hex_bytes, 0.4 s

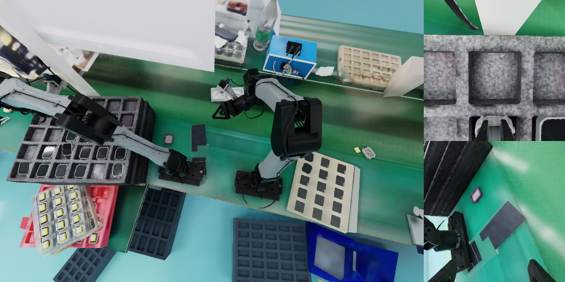R 29 635 358, -79 60 -10, 44 67 60, 72. L -554 591 346, 1 93 37, 100 -1 -1, 14. Camera 765, 0 94 35, 100 0 0

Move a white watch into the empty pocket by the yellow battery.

8008008008008008003D07F87FF8067FA806801E0B
